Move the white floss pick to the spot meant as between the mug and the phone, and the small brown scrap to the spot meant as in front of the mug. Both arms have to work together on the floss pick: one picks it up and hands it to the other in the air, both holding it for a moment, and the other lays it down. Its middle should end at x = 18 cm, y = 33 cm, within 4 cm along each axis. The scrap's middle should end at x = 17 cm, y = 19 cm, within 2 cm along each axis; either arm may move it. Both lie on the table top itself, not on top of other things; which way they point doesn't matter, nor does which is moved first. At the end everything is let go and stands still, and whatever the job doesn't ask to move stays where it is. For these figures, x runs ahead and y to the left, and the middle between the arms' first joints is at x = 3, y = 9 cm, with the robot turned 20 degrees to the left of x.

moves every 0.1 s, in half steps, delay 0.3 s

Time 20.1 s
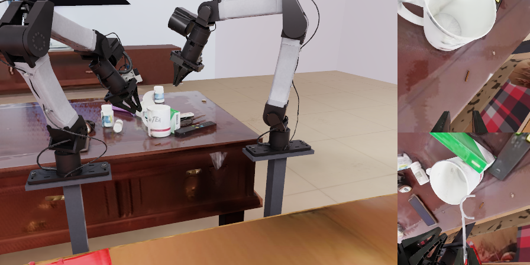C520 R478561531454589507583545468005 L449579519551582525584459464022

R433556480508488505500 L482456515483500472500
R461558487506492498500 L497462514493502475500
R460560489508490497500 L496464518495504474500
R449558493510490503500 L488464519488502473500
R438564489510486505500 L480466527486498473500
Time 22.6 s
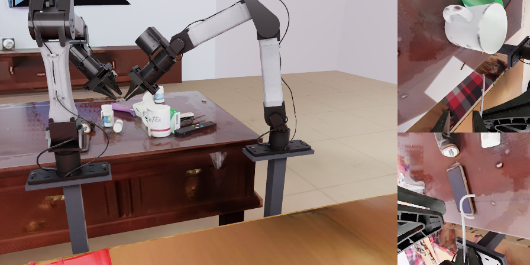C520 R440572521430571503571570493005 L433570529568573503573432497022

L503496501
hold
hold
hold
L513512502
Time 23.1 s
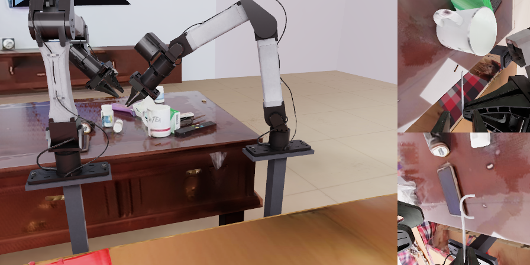C520 R441576521432573502573568495005 L435568530571570504570429496022

L524522502
L528528496
L530532483489498500500
L525530482489498500500
L524524483491498499500
L519520482491498499500
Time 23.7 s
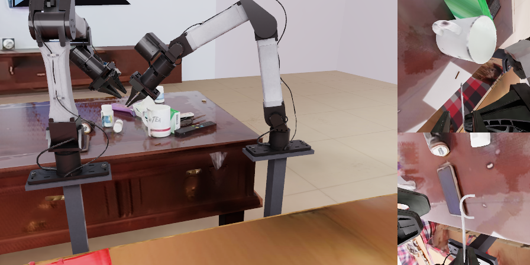C520 R441576521432573502573568495005 L437570532571570507571430493022

L519520482491498499500
L519520482494498500500
L521522482492498501500
L517518481492498501500
L511512483494498500500
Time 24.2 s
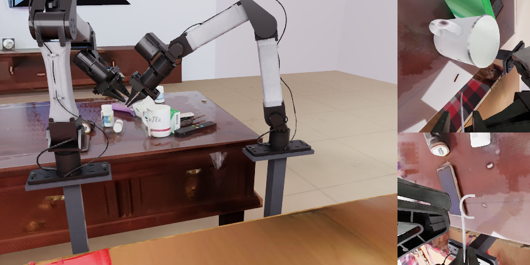C520 R441576521432573502573568495005 L440573533571570506570429494022

L508510482494500500500
L506510483
L506508483
L506508483
L505508485
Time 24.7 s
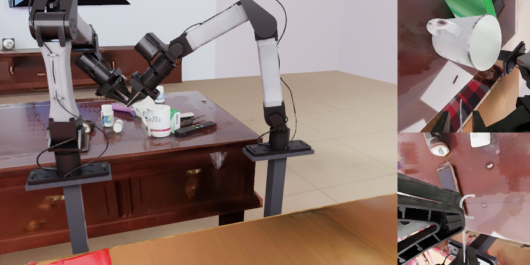C520 R441576521432573502573568495005 L441575532571570506570429495022

L505502490
L502498495
hold
hold
hold
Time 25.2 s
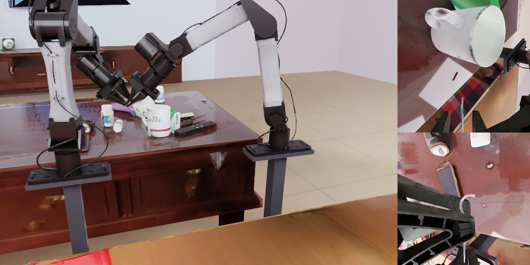C520 R441576521432573502573568495005 L442576530571570503570429497022

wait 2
L498502501500500500495
L500502500500500500495
L500502500500500500492
L500500500500500500492
L500500500500500500493
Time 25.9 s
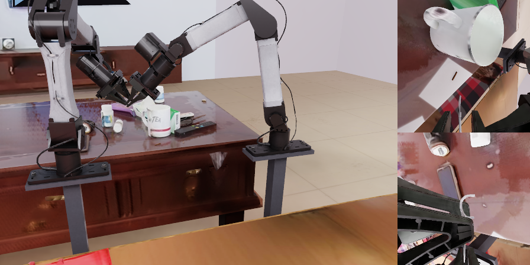C520 R441576521432573502573568495005 L442576530571570504570429497020

L501500502500500500495
L501500502500500500495
L501500502500500500495
hold
hold
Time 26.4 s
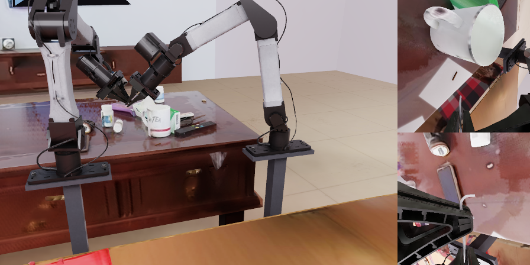C520 R441576521432573502573568495005 L442576530571570504570429497004

hold
R500500500501500502514 L501498502502500499506
R500498500501500502513
R500498500500500500507
R498496501
R497496499
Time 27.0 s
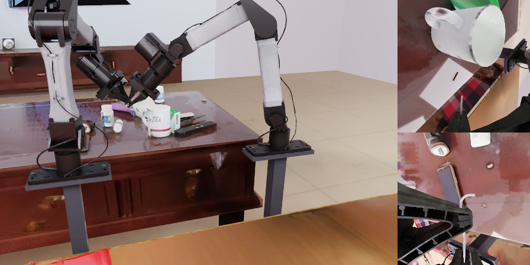C520 R441576521432573502573568495014 L442576530571570504571429496001

R497496499
R513482500501500497500 L482524498503494503500
R527470499500500494500 L463548497504490505500
R530456500501500496500 L454558491502490506500
R530438502502500499525 L448568491503486509500
R535430502502500499525 L450576491506488511500
R534432505503500501512 L454574485504488511500
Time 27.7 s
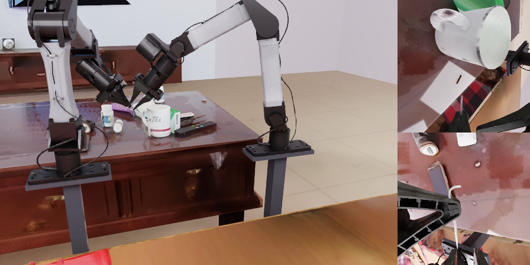C520 R446577520437577501577563494018 L441580530571570507570429496001

R537432508503500501525 L458578485505488513500
R542438510502500499525 L464580488505488513500
R543442512504498499512 L467578485502488512500
R523452511 L474556486497490510500
R519458510504496505525 L478542487492492507500
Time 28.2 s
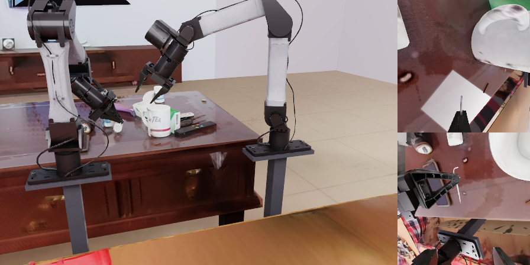C520 R456568519442581501581558493060 L434594529568571518573432497001

R521466510503496501525 L482534492491494505500
R524468508504498501512 L483534494491494505500
R518466508505498502500 L485534493491494505500
R514468508503496503500 L484532491491494505500
R510472509 L486530490491496505500
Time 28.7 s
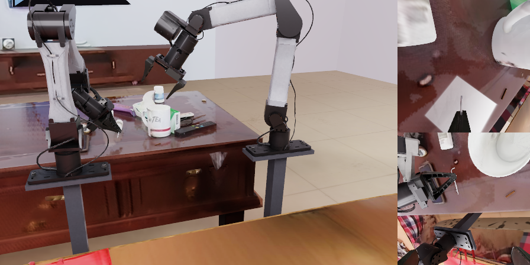C520 R464563520445583501583555492091 L432601529565572522575434497001

R508474510503496503500 L486530490491496503500
R507474508 L485528493491496505500
R509472507505498502500 L485528493491496505500
R505474507503498503500 L485526493491496505500
R499476509504498505500 L486526492491496505500
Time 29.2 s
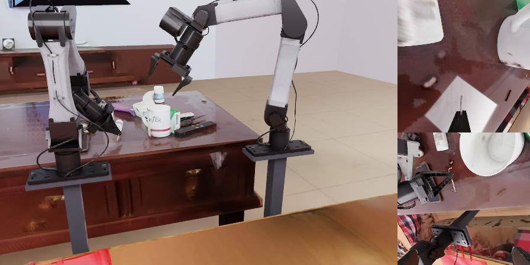C520 R469561520446584501584554492091 L432603528565573522575434497001

R495480508504498505500 L486524492491496505500
R495482508504498505500 L486522492493496505500
R494482507504496505500 L486522490491496505500
R494482507504496505500 L486522490491496503500
R496486506 L487518494492496503500
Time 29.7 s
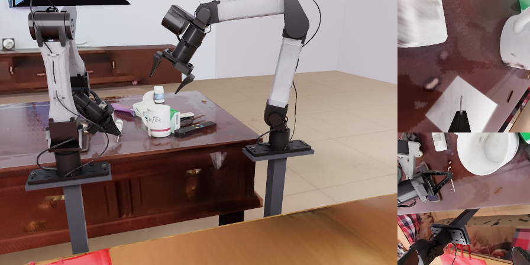C520 R470559521447585501584553492091 L432604529565573522575434497001

R497492503 L492510495
R498496501 L497504497
hold
hold
hold
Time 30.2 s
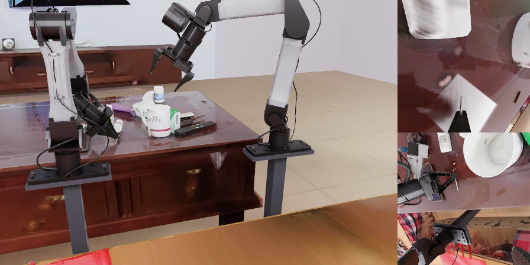C520 R470558521445584502583555495091 L430606528563575521576435501001

hold
L499498498500500500514
L500494500500500500514
L500494500500500500509
L498496501
L480478503503502514500
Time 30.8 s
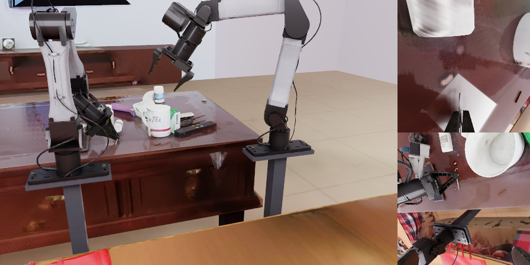C520 R470557521445583502583555495091 L430606528564574521576435501010

L465458504503504526500
L454424513509508537527
L448396532520510542527
L449378536524512542539
L455374529522512543526
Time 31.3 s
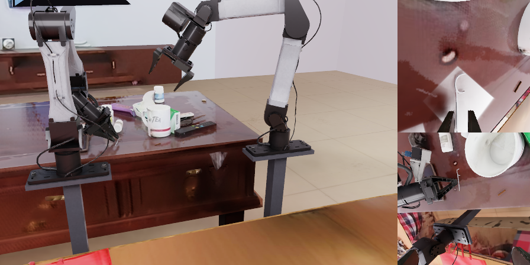C520 R470557521445583502583555495091 L430605523562577514577436507014

L461368523520512544539
L467360521520512544527
L478400521521510533513
L487442522520508520500
L494474513513506512500
